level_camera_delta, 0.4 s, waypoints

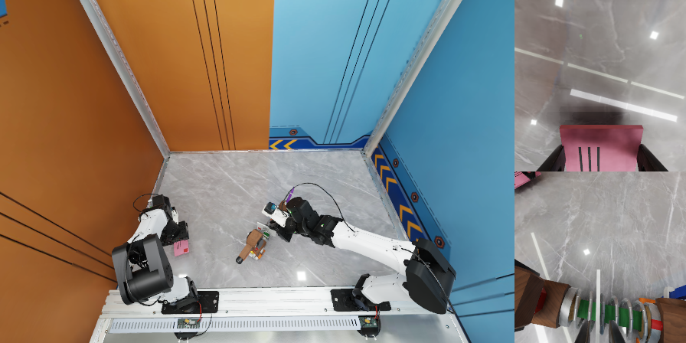R 44 762 349, -66 68 33, 44 -1 90, 16. L -337 860 331, 1 100 4, 95 -3 30, 58. Camera 892, -1 78 63, 100 2 0

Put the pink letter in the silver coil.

R474441540483523521501 L562450604540486473495
